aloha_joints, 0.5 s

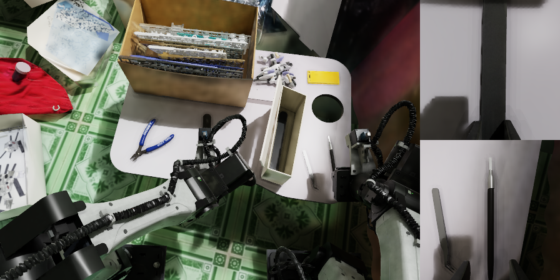R joints -28 60 28 -36 -13 -29, 206 -288 51, 42 2 -91, 6 -100 0, 35. L joints -54 90 39 -23 -24 -53, 219 30 15, 47 3 -88, 4 -100 -2, 20. Camera 56 -2 729, 32 3 -95, 3 -100 -2
[-0.946, 1.566, 0.677, -0.407, -0.414, -0.927, 0.21, -0.485, 1.045, 0.484, -0.637, -0.221, -0.503, 0.37]

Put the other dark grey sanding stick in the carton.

[-1.117, 1.096, 0.829, -0.806, -0.355, -0.893, 0.10, -0.485, 1.045, 0.484, -0.637, -0.221, -0.503, 0.37]
